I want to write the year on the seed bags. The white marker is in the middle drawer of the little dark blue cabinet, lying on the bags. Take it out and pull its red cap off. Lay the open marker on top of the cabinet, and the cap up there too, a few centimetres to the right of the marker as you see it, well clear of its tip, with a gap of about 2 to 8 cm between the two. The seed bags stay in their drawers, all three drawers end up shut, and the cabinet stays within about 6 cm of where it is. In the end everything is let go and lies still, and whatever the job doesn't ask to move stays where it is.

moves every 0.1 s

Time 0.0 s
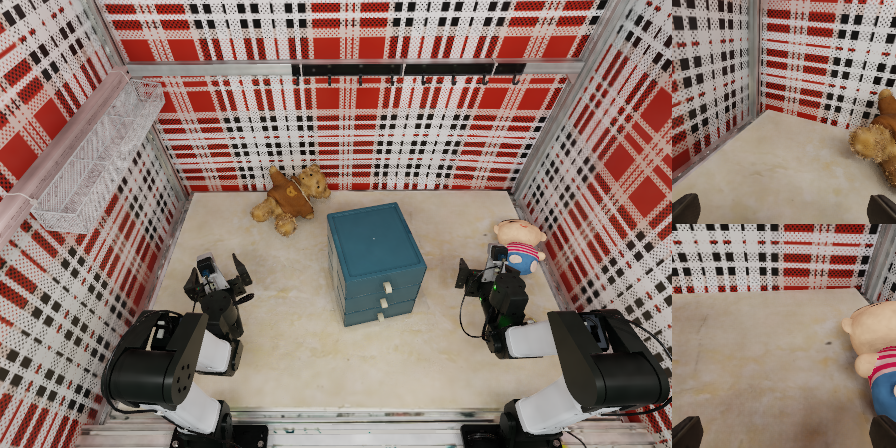C550 R593694379511522597599495490093 L425678371463503593592492537094

R495499490499499500460
R490497481499497500460
R484495468498496500463
R479495463498495500483
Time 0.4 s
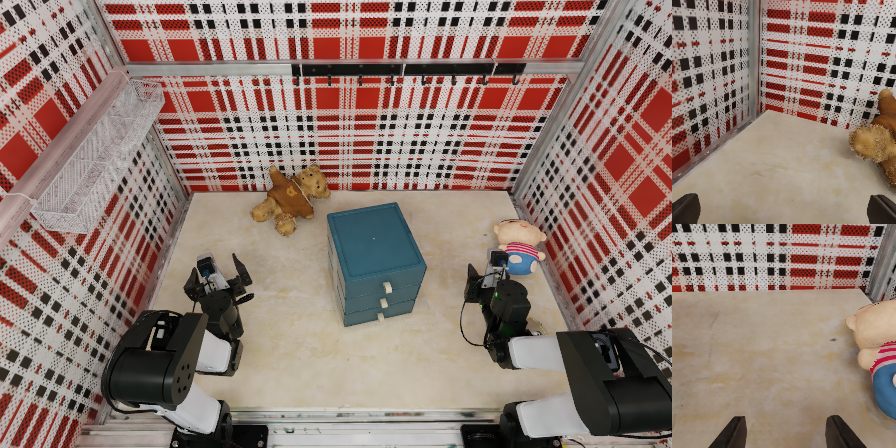C550 R590691373507521597600495494041 L425678371463503593592492537094

R479498461496495500491
R481504460494496500500
R483507459492497500500
R483511459491497500500
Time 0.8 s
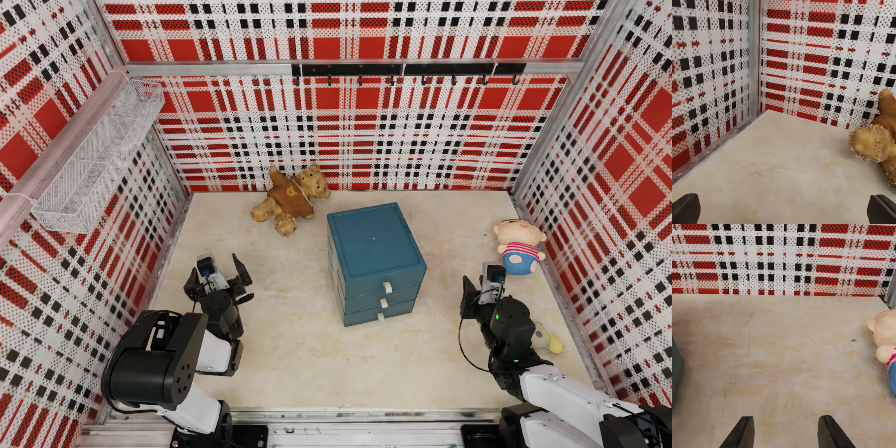C550 R581686361498518598600496502037 L425678371463503593592492537094

R482515459490498499500
R482519460488499498500
R483522461487499497500
R484521464488501497500
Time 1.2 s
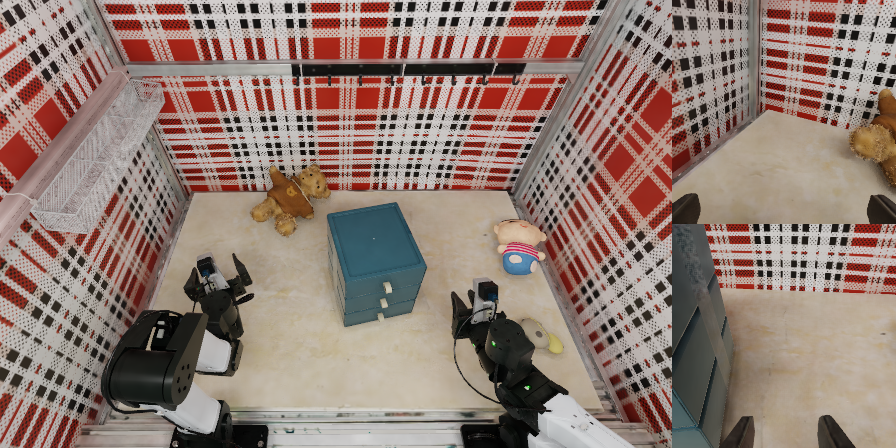C550 R571684349488520597599498512037 L425678371463503593592492537094

R482519467489502496500
R481513471491503496500
R481503477494505498500
R479495483497506499500
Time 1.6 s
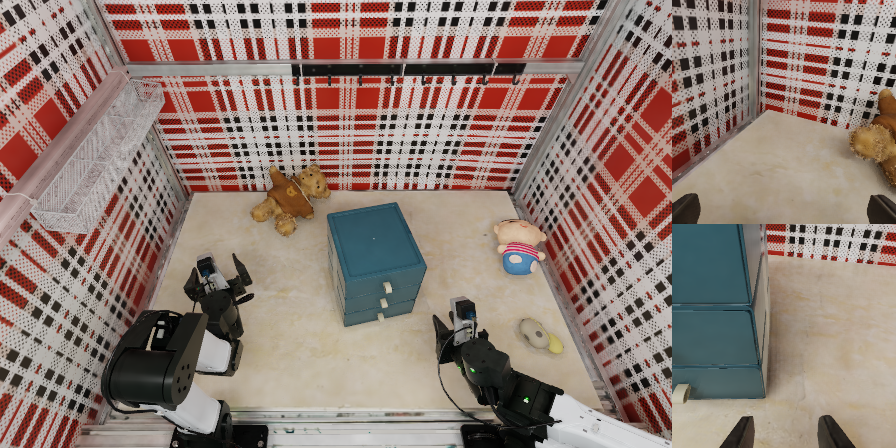C550 R559689338481531593598496521037 L425678371463503593592492537094

R477494486499506500500
R474493489500506501500
R472491492501506503500
R470489495501506504500
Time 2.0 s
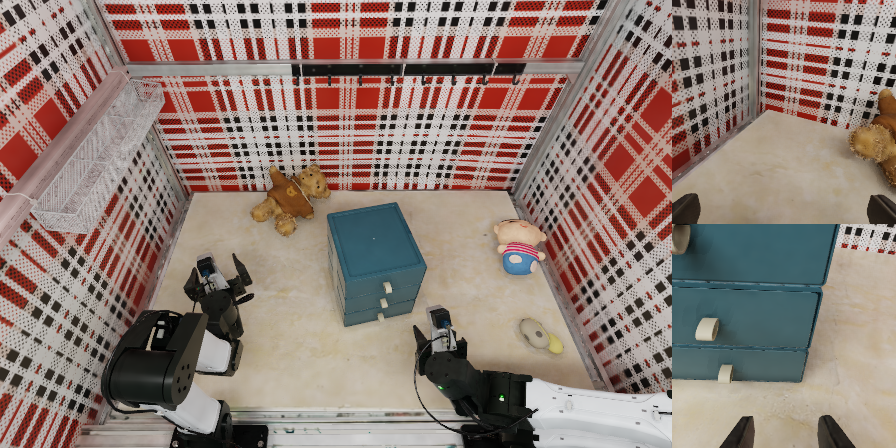C550 R547691333480536591597493524036 L425678371463503593592492537094

R481488498502506505500
R484489498502505505500
R486489498503504505500
R482491497502502503500
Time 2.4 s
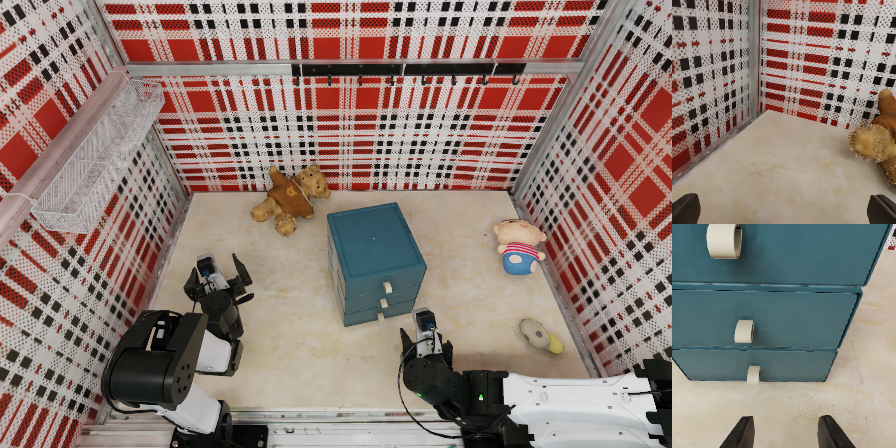C550 R540691332480536591597494523036 L425678371463503593592492537094

R484491498502502502500
R486489499502503503500
R490490500503503503500
R493492500503503502500
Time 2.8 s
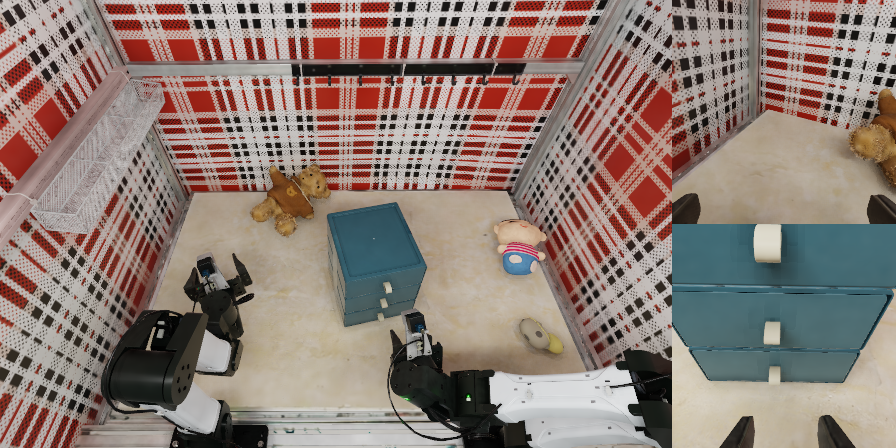C550 R536690331479536591597496524036 L425678371463503593592492537094

R494493500502502501500
R492491500502502502500
R491490499502502502500
R492491499502502502500
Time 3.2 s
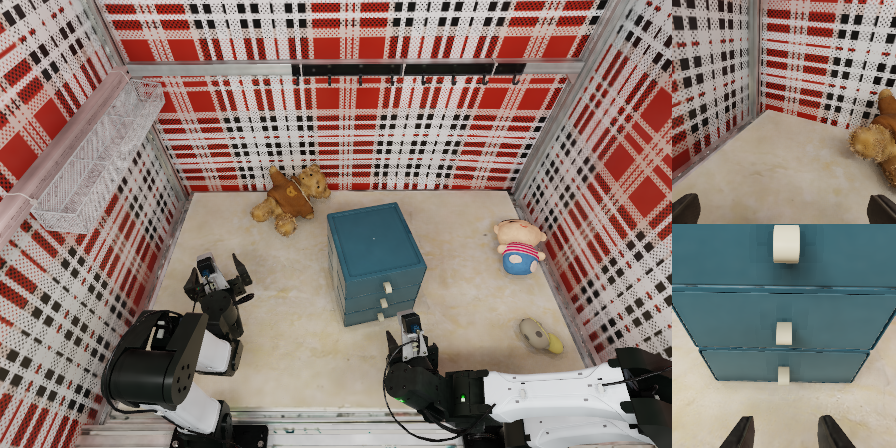C550 R533690330478537590597497525036 L425678371463503593592492537094

R496493500502502501500
R499493501503503500500
R501493501503503500500
R501493501503503500500
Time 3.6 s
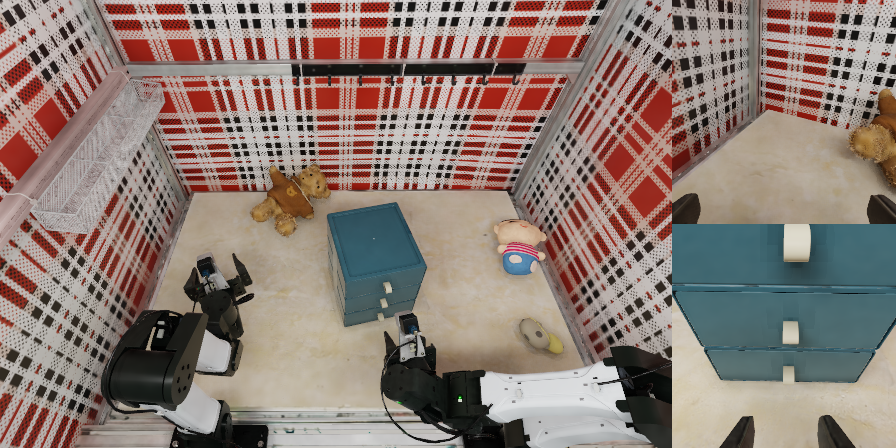C550 R532690330478537590597497525036 L425678371463503593592492537094

R501492502502502500500
R501492502502502500500
R501494501
R501496501
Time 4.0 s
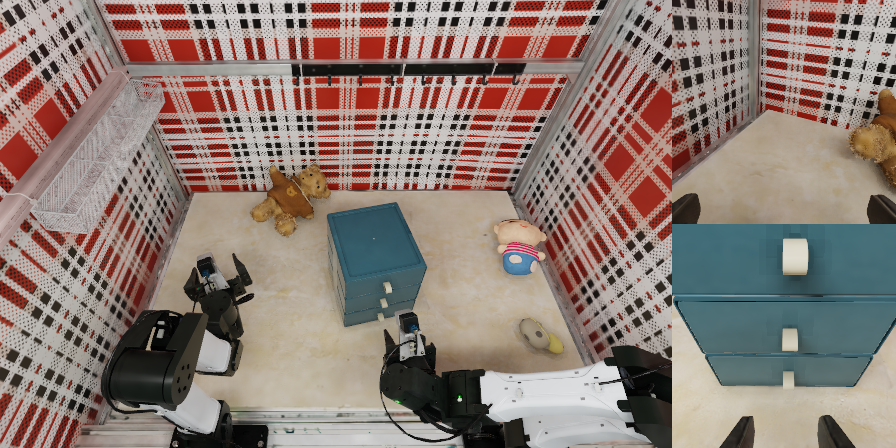C550 R532688330479535591597497523036 L425678371463503593592492537094

R502499500
hold
hold
hold
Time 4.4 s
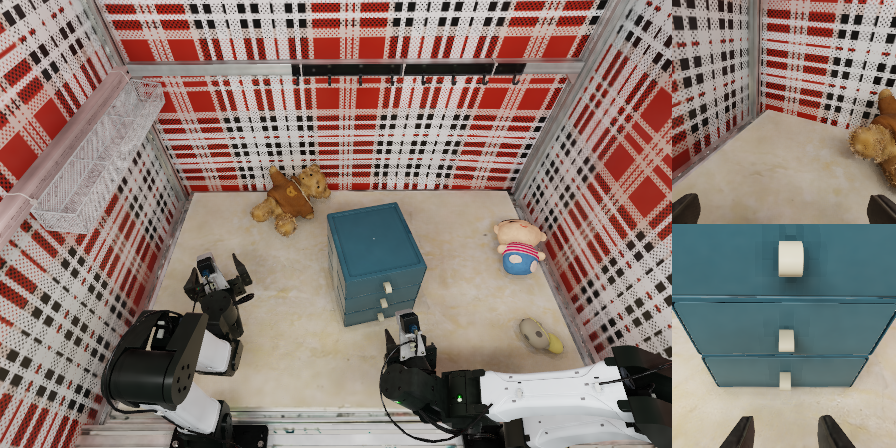C550 R532688330480535592597496523036 L425678371463503593592492537094

hold
R497504510
R495509521
R493514530
R491518531
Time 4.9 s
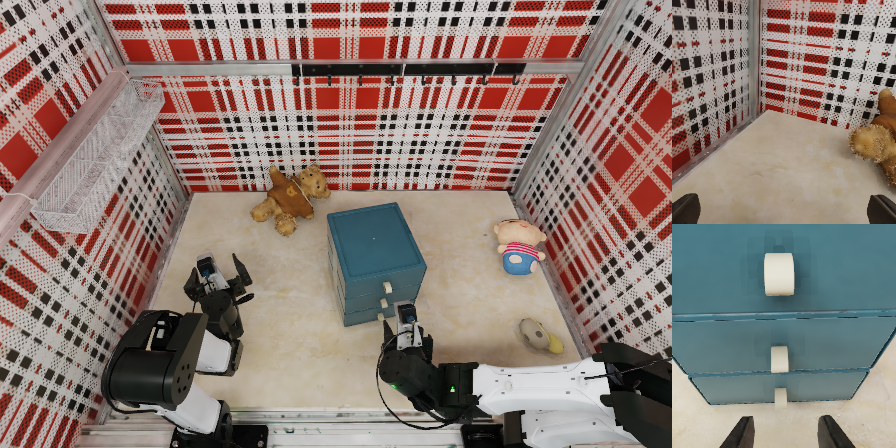C550 R532690337484534593598496519036 L425678371463503593592492537094

R490517526499496500500
R489514520500495501500
R490510516500495501500
R492509513499495501500
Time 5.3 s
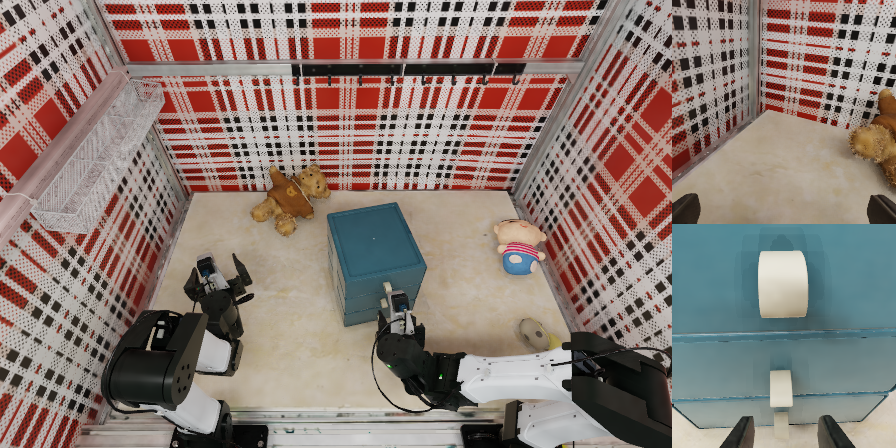C550 R530693344484534593598496519036 L425678371463503593592492537094

R494508512499495500500
R494508511499496500500
R494507510499496500500
R494506509499496500500
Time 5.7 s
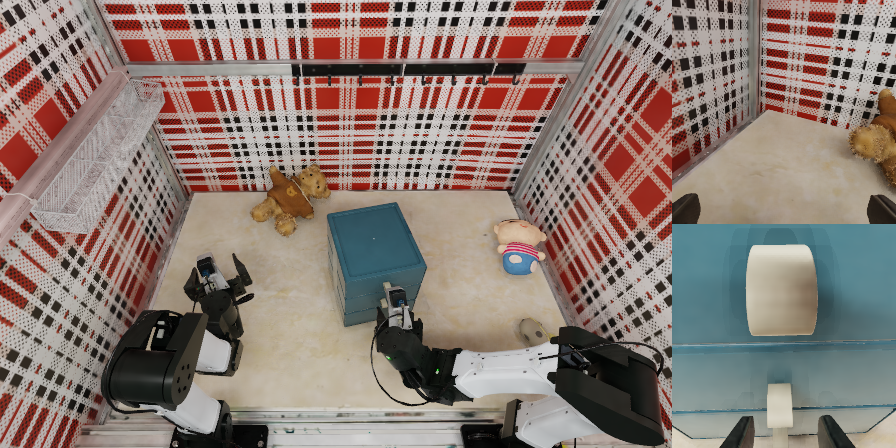C550 R530695347483535592598496519036 L425678371463503593592492537094

R493504510500496501500
R493503509500496501500
R493502507500496501500
R493500505500497501500
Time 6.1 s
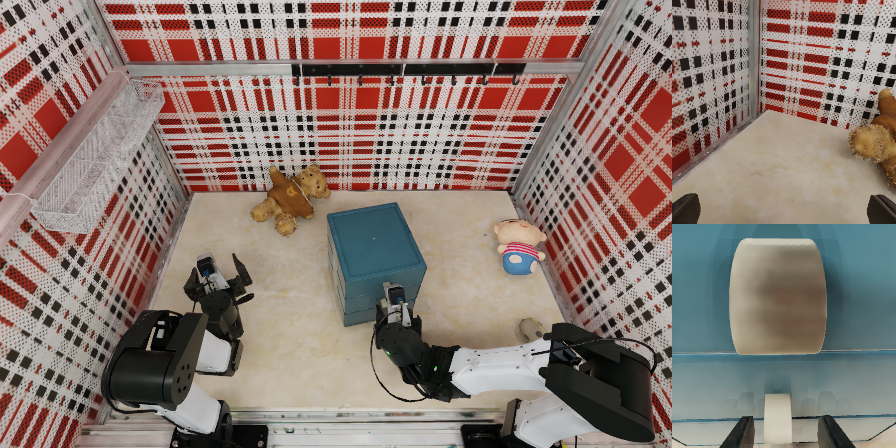C550 R529695349483535592598495520036 L425678371463503593592492537094

R494499504500497501500
R495500503499497501500
R496501503499497501500
R496501503
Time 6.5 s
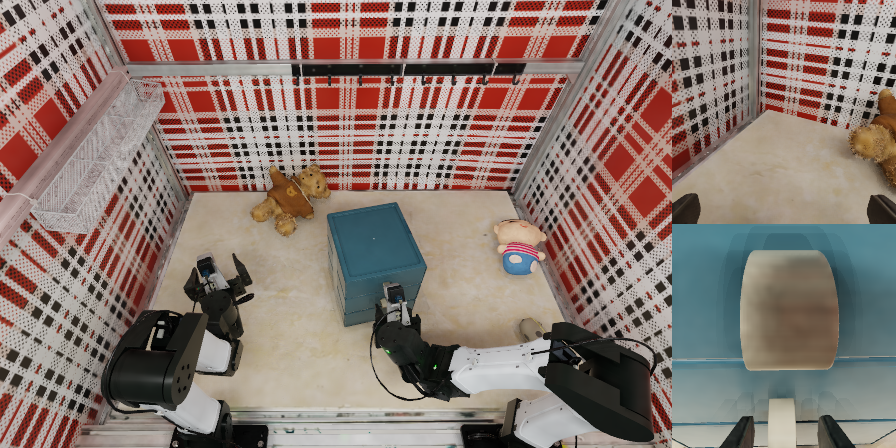C550 R529695349482535592598496521036 L425678371463503593592492537094

R496501502
R496501501
R498501500
hold
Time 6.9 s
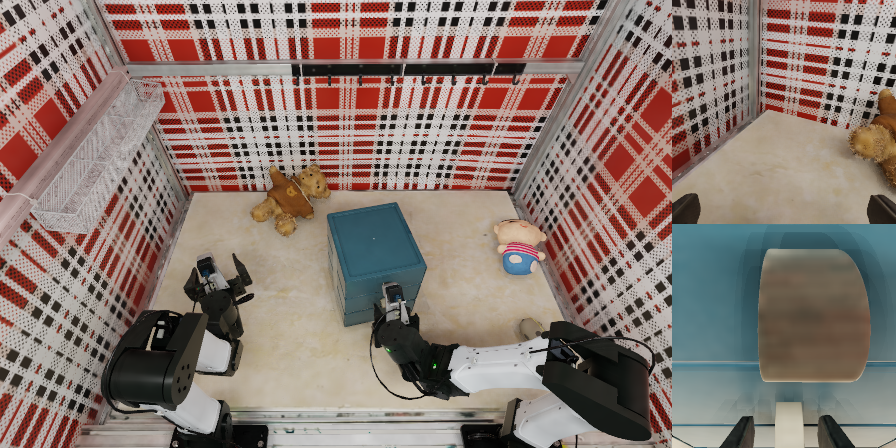C550 R528695349480535591597497523036 L425678371463503593592492537094

hold
hold
hold
R501500500500501500464 L507499495497504501460
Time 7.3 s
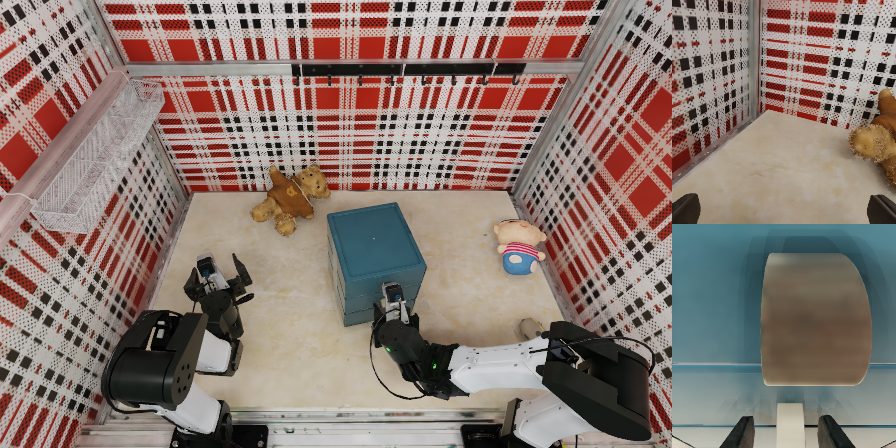C550 R528695350480535591597497523025 L425679371463503593592492537085

R502500500500501500464 L514498489495508503460
R502500500500500500486 L525495481492513505464
R501500500500500500488 L534497477488518508485
R501500500500500500488 L540503476484521510492
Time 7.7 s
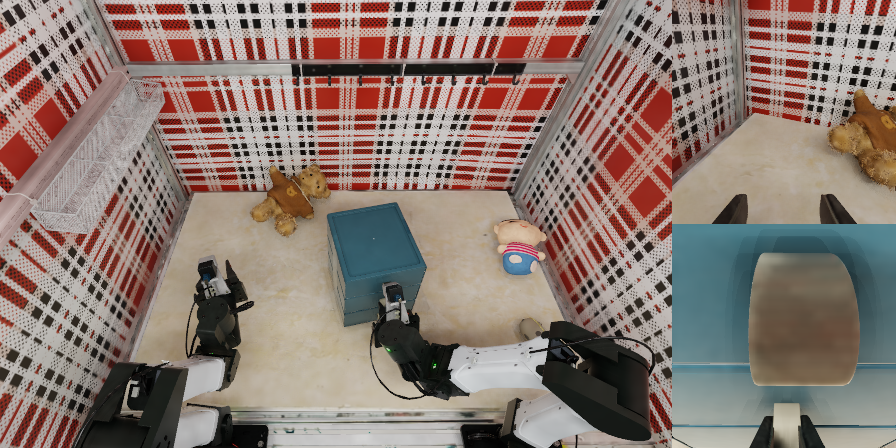C550 R528695350480535592597497523013 L431671365473502596596495527042

R501500500500500500488 L540512475479522511500
R502500497 L541522474475522512500
R503500494 L541527473473522513500
R504500488 L541523474474522514500
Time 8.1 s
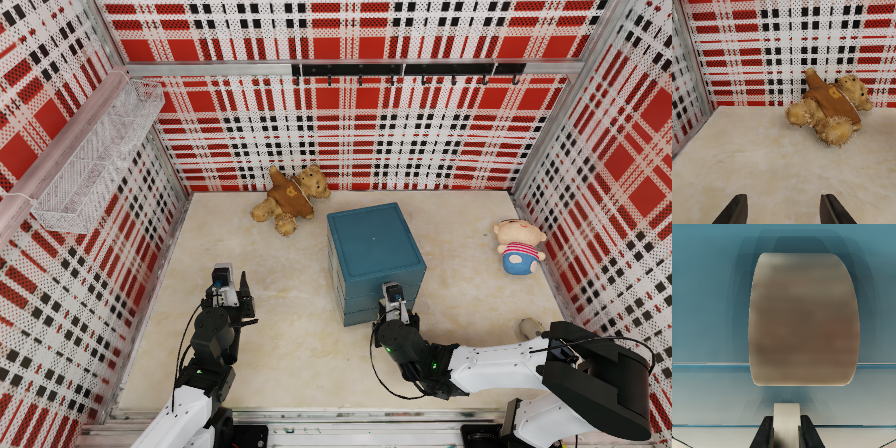C550 R528695349480535592597497523013 L443670356493513599600505506042

R506501482 L539517473476522514500
R509501475 L538513471477521514500
R510501470 L537512469478521513500
R511501467 L536508468480521513500
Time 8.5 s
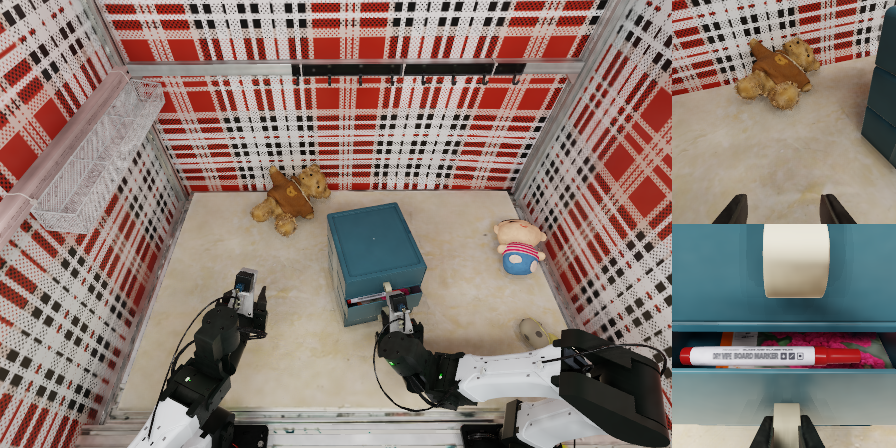C550 R530695343480535591597497523013 L456670349513531594597515482042

R511501465 L533505467482520512500
R511501464 L532503468483520512500
R511501464 L532500468484520511500
R512502464 L532500471485519511500
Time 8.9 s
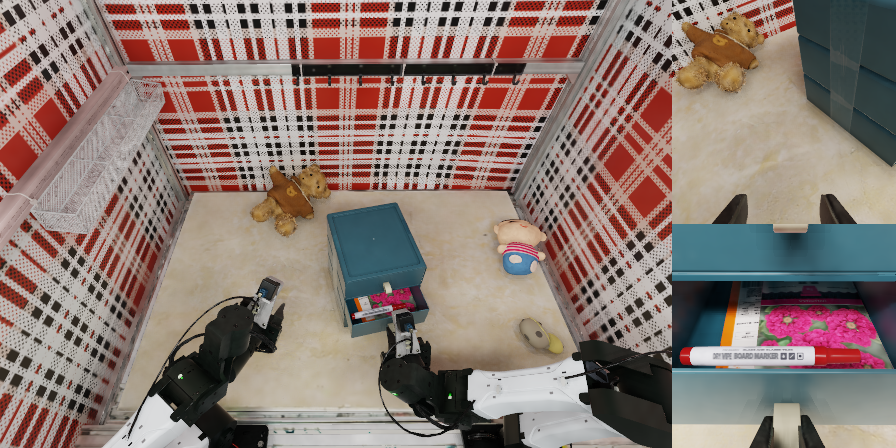C550 R532695333480535592597497523013 L468670339529547583589519458042

R512502465 L533501472485519511500
R512502466 L533501475485518510500
R511502468 L534499477486518509500
R510502472 L536498480486518508500
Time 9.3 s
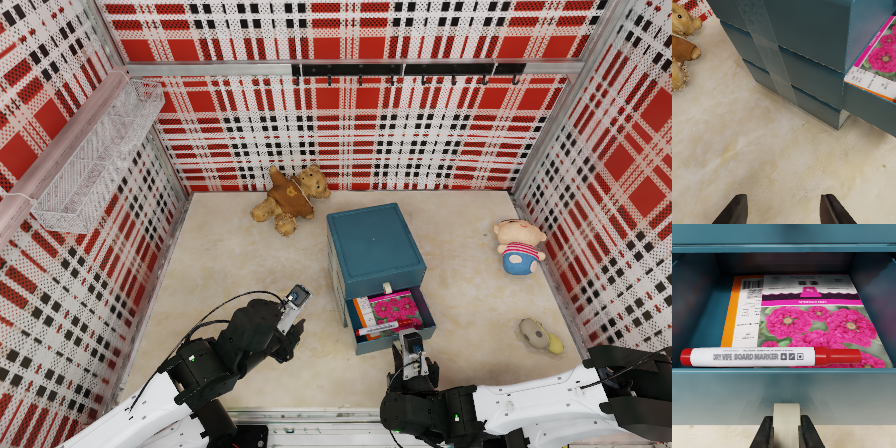C550 R534695323479534592597497523013 L481671333538563567575521437042

R510502475 L539498482486519507500
R509502480 L541498485486519506500
R508502484 L543498486487520506500
R506502490 L545499489487521505500
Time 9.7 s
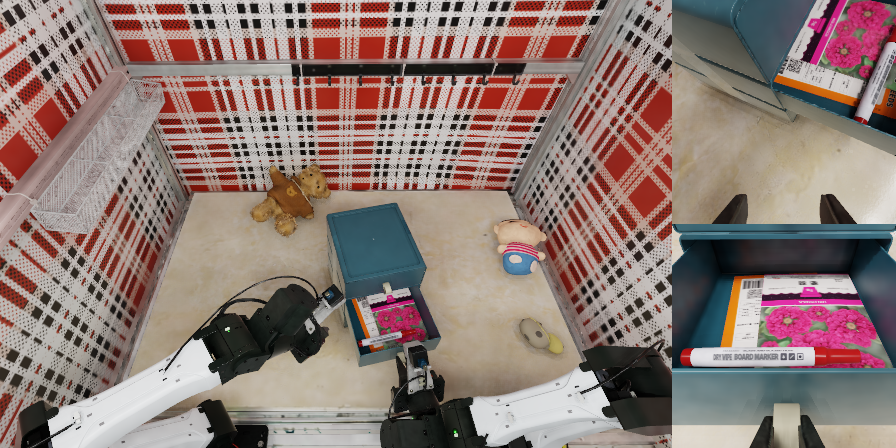C550 R535695317480534592597497523013 L494674330542577549561516422042

R505502494 L547500492487522505500
R505502497 L535497494491517503500
R504501497 L534498494492517503500
R503501497 L532498493492517503500
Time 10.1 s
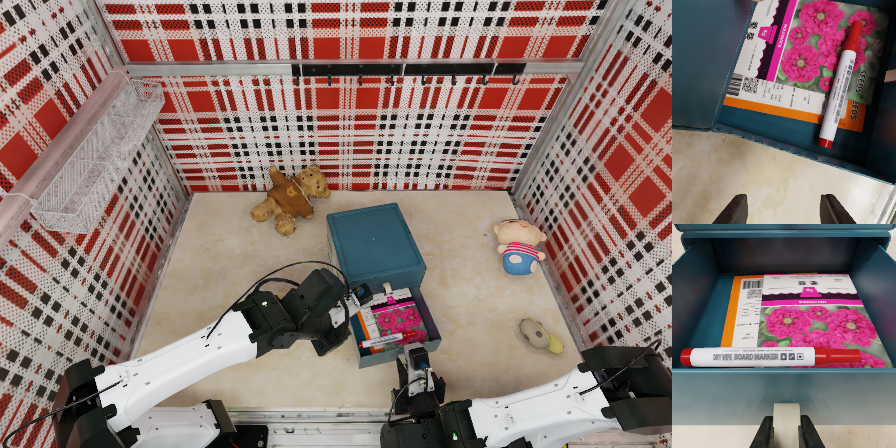C550 R535695317480534592597497523013 L505676330543584533547510413042

R503501498 L533498496492516502500
R503501498 L530499496492515502500
R503501499 L524498494493513502500
R503501500 L521497494494512502500
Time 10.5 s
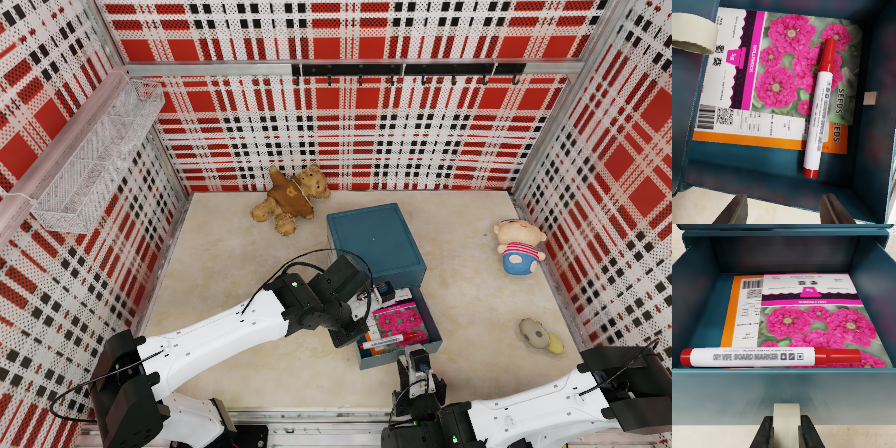C550 R536695316480534592597497523013 L514677331543587522537505407042

R502501501 L518497494495510501500
R502501501 L514497493496509501500
R502501501 L510497493496508500500
R502501500 L510496494497507500500
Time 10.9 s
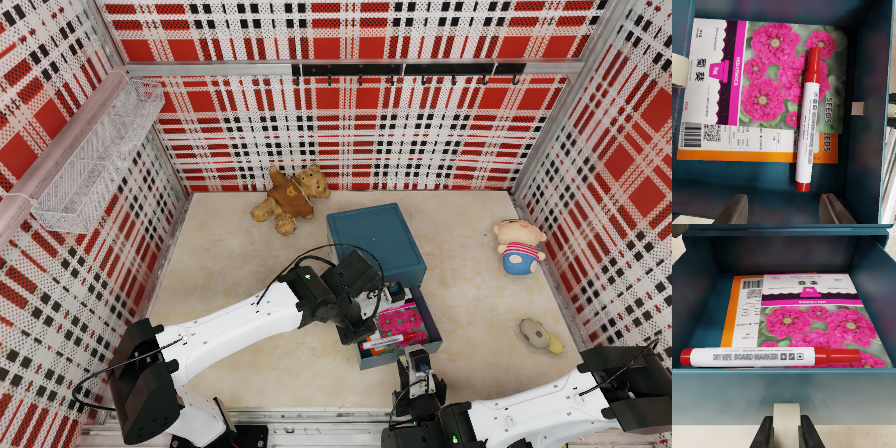C550 R536695316480534592597497523013 L518677330543589516531502405042

L511496495497507500500
L512497496496507501500
L512497496496507501500
L509497495497506500500
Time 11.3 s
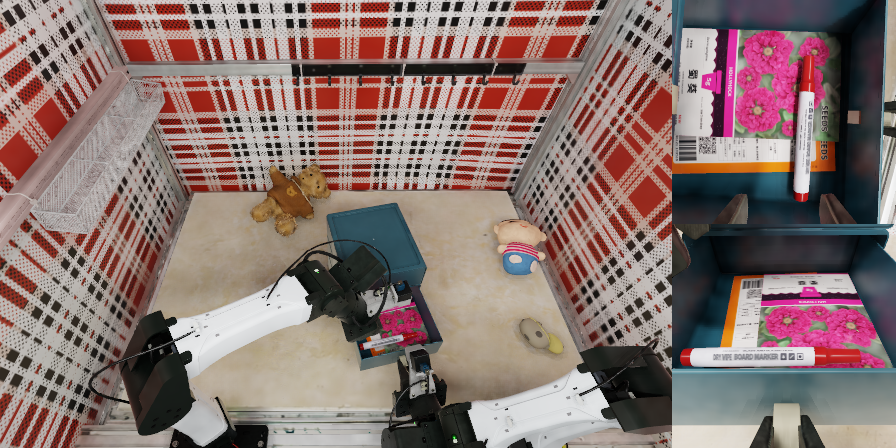C550 R536695316479534592597497523013 L521678331542590513528501404042

L505496494498505500500
L503496493498504499500
L503496494498503499500
L504495495499503499500
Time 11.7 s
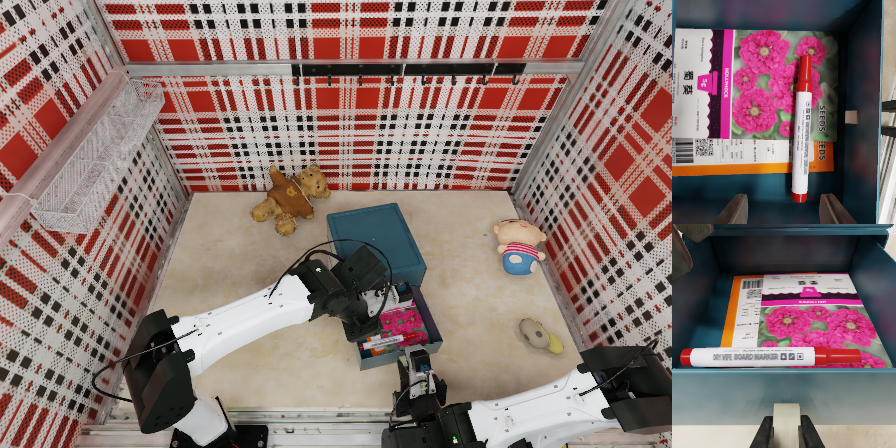C550 R536695316479534592597497523013 L521678331542590512527500404042

L504496495499503499500
L503496496
L502497497
L501499499
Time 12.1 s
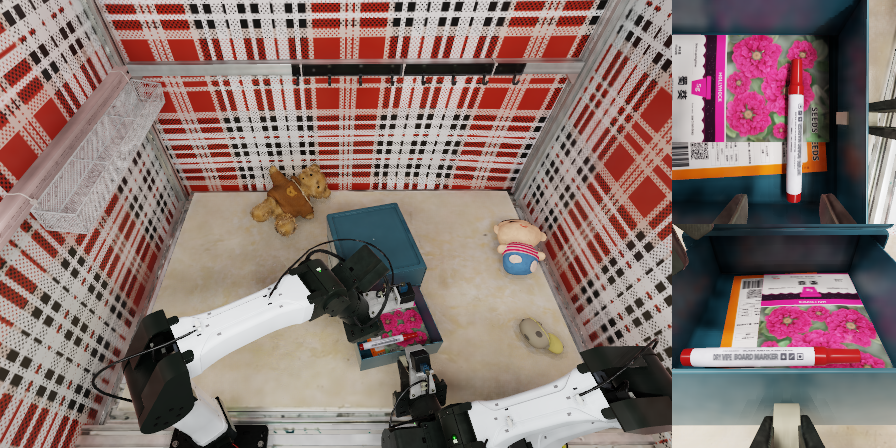C550 R536695316479534592597497523013 L522677329543590510525499403042

hold
hold
hold
hold
L507507500498500502489
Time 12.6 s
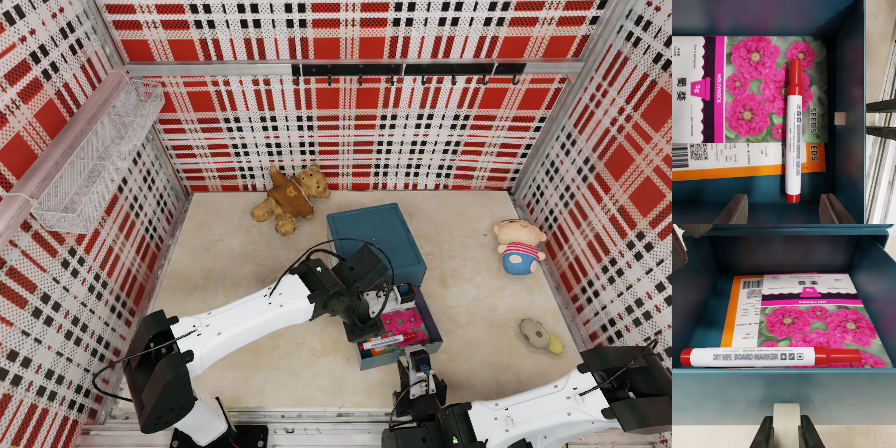C550 R536695316479534592597497523013 L522677329543590510524499403039

L514513499496501503489
L522524499494501504494
L524529498493501504500
L520524499494500503500
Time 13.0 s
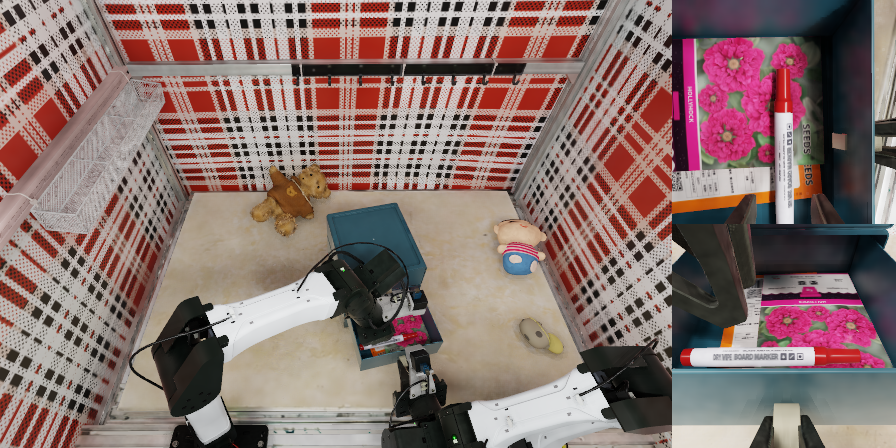C550 R536695316479534592597497523013 L528685329537593502521494402032

L515520501497499500500
L510516502499498498500
L507515502500497497500
L503520501499497499500
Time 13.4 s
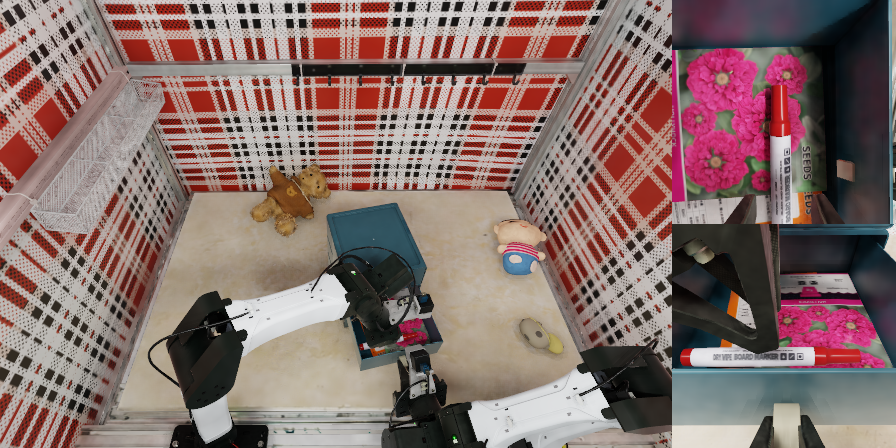C550 R536695316479534592597497523013 L531689329538592502520493402032

L501522500
L501519500
L500514500
L500513500
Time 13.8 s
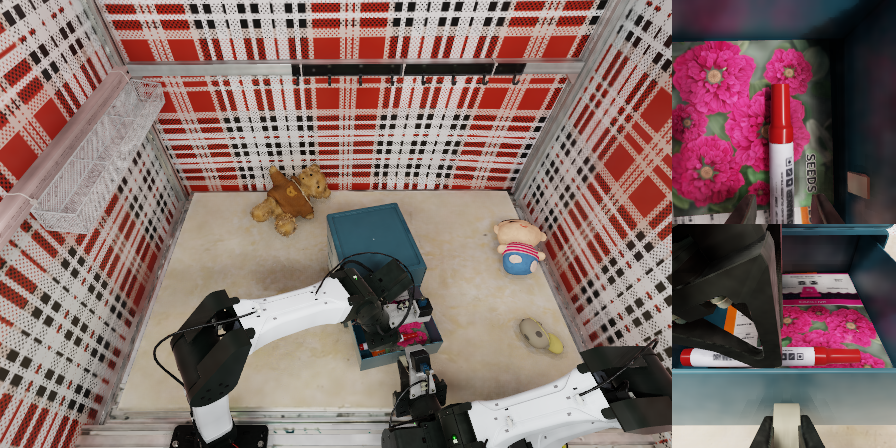C550 R536695316479534592597497523013 L531693329538593501521493402032

L500514500
L499515499
L498515499
L498514499
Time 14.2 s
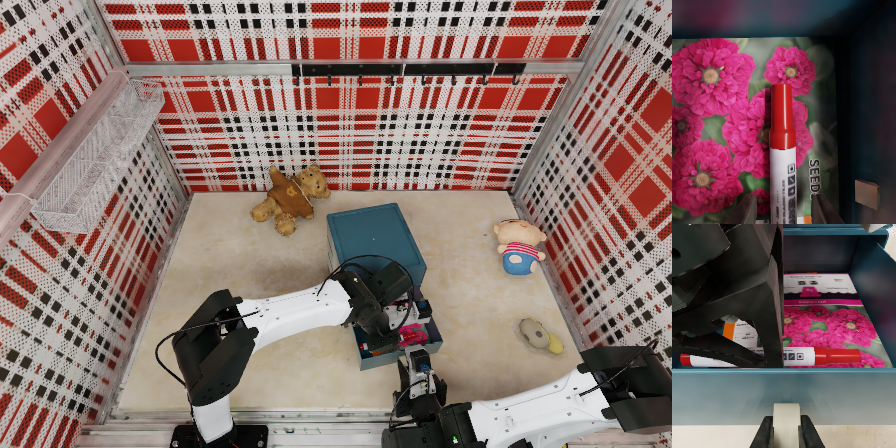C550 R536695316479534592597497523013 L532695329538592502521493402032

L498511499
L498509499
L498508499
L498508499
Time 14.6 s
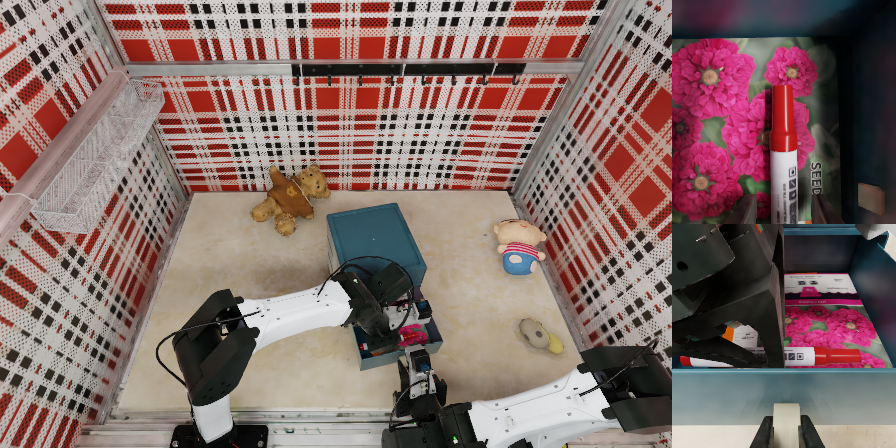C550 R536695316479534592597497523013 L532696329538592502521493402032

L498508498
L498507499
L499504499
L499503499
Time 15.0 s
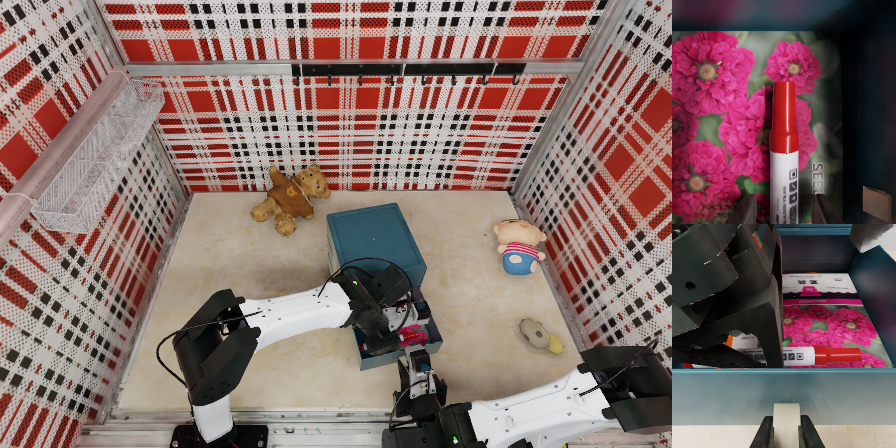C550 R536695316479534592597497523013 L532697329539592502522492403032

L498503499
L498503499
L498502499
L498502499
L498502499
L498502499
L498502499
L498502499
L498502499
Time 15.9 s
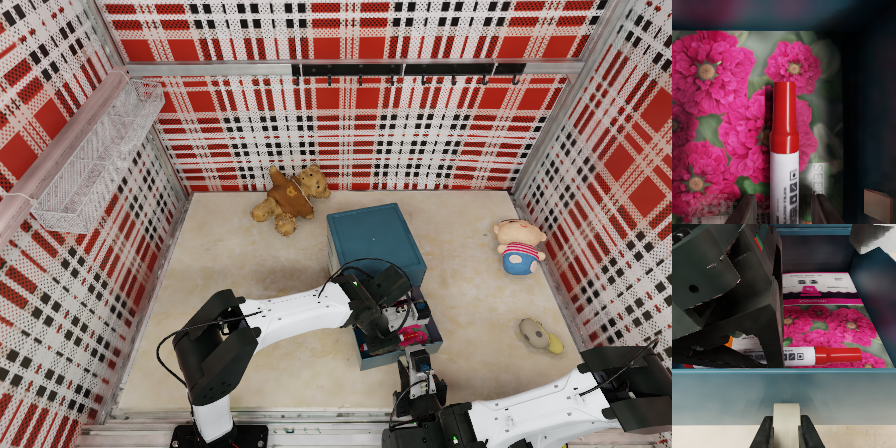C550 R536695316479534592597497523013 L532697329539592502523492403032

L498502499500500501468
L498502499500500501468
L497502497499501501486
L497502497499501501487
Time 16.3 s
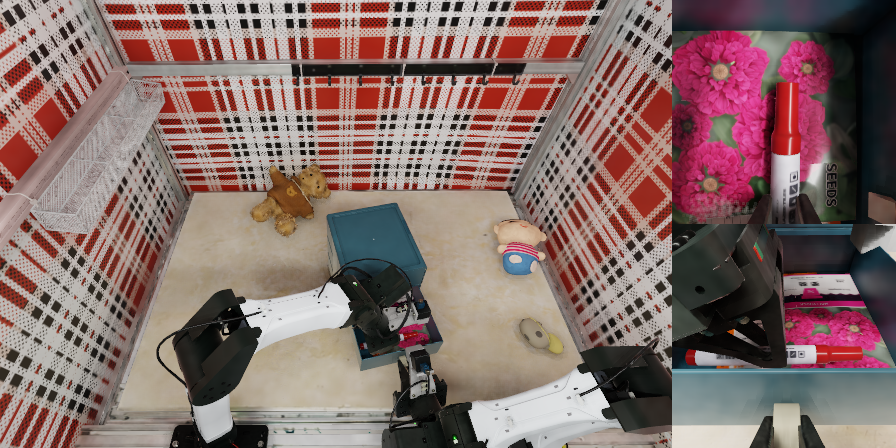C550 R536695316479534592597497523013 L532698330539592503523493403014

L497501497499501501487
L497501497
L497501497
L497501497
L498501498
L498489498499500501490
L498478498
L498463498498499501490
L500450500499498499490
L504439504501497497490
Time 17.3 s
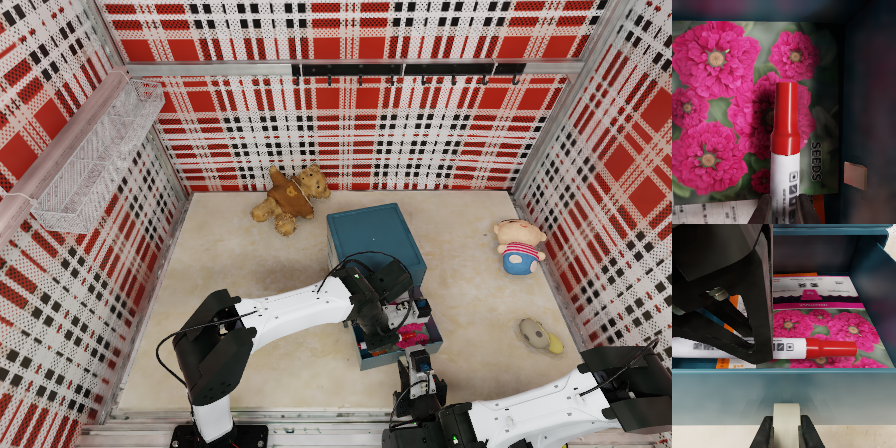C550 R536695316479534592597497523013 L530692328534594498523490403014

L496438502501494497490
L488437500501491496490
L481439497500489496490
R499501503 L470445495500486498490
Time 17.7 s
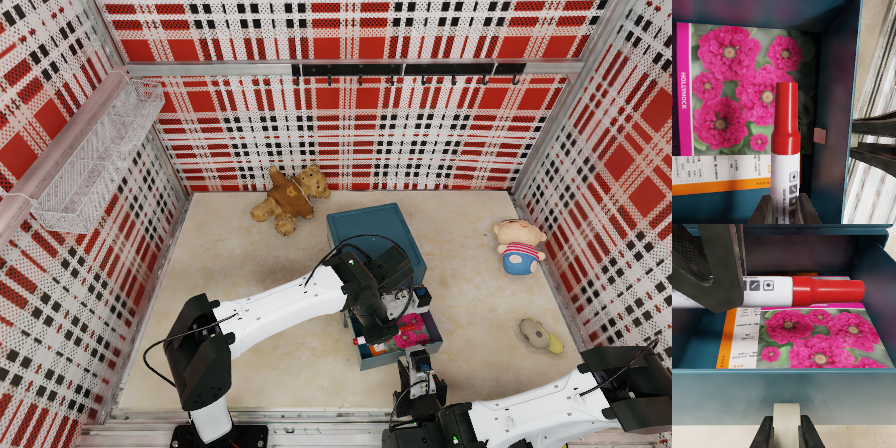C550 R536695316479534592597498523013 L526680326533594497529487405014

R499501505 L465451495499484498490
R498501507 L462457497500482497490
R498501506 L473466501501486497490
R497501510 L471471500501486498490
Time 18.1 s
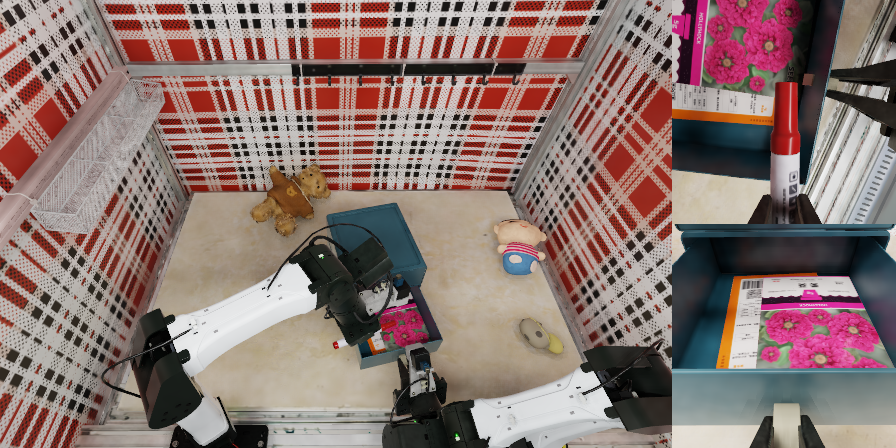C550 R536695317479534592597498523013 L516671322532595497541484410014

R496501514 L469473499500485499490
R496501515 L470474500501485498490
R494500520 L473473500502487497490
R493500526 L478475501503488497490
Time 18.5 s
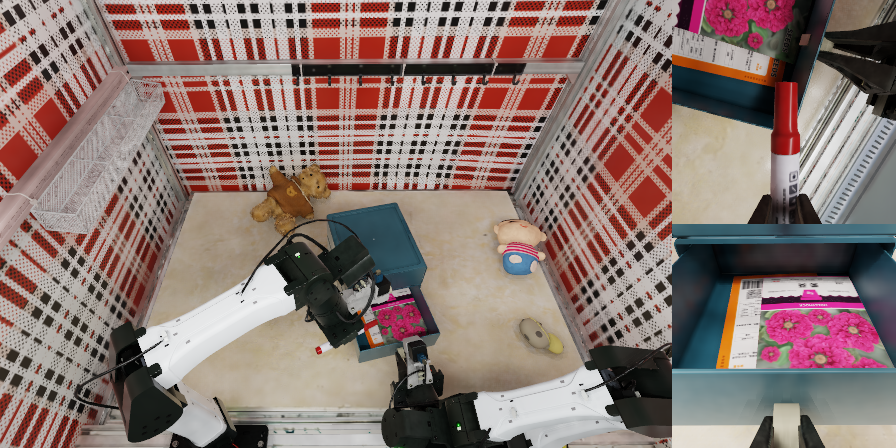C550 R535695321479534592597498523013 L507667320530595497552481416014

R491500531 L486481504503491497490
R490500534 L492485506504494497490
R489500534 L497487508505496496490
R488499534 L499486508506497496490
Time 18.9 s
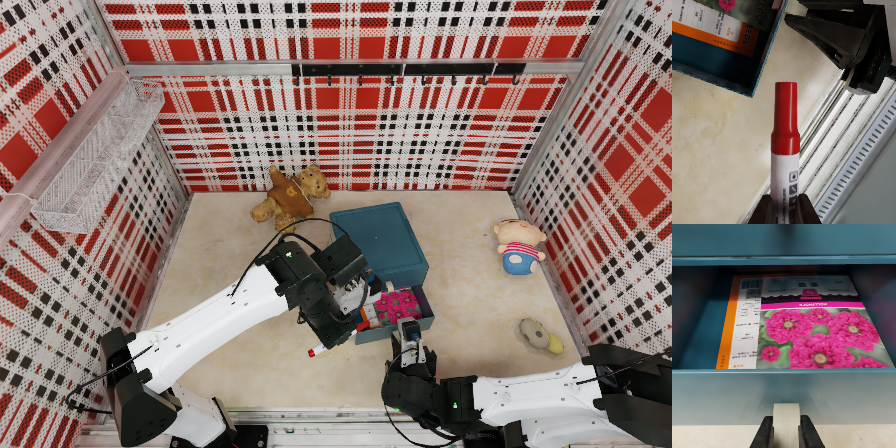C550 R533695331481535592598498521013 L504666319528596496555480419014

R488499534 L500485509506497495490
R488499534 L501485510506497495490
R490499524 L502486509506497495490
R490499522 L503488508506498496490
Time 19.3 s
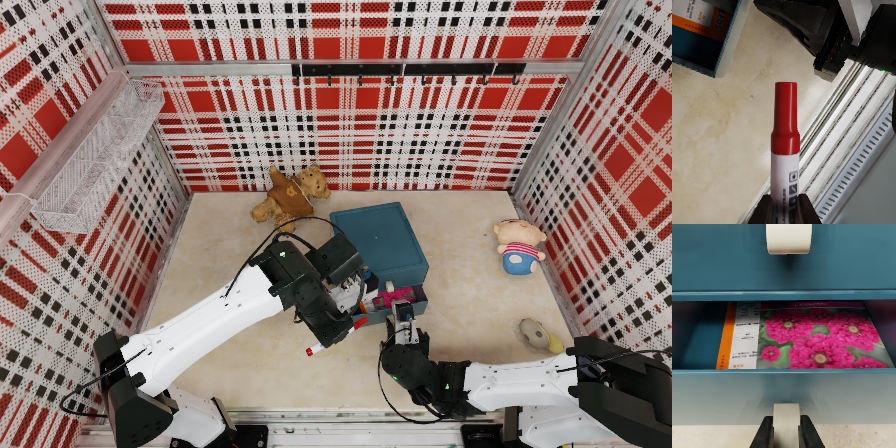C550 R532695340481535592598498521013 L503665320530595498557481420014

R491499520 L505491507505499497490
R491500521 L505494505503500497490
R492500515 L504497503
R492500513 L502499501
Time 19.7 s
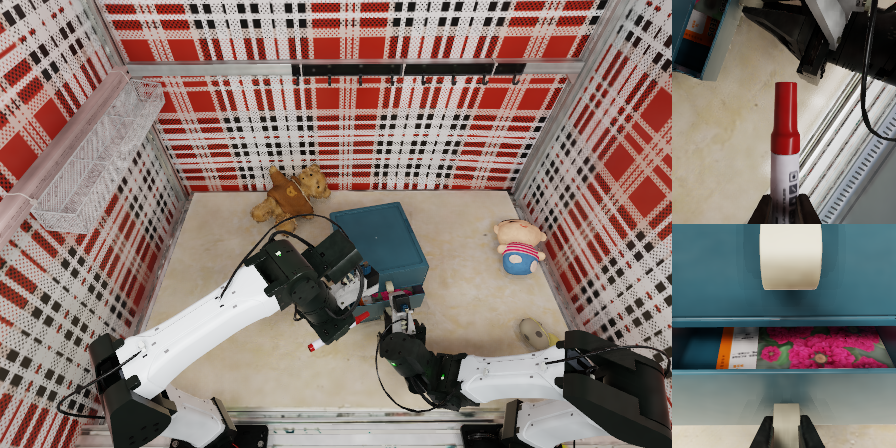C550 R531695344481535592598498521013 L504663321532595502557482420014

R493500512
R493499514
R493499514
R493499514
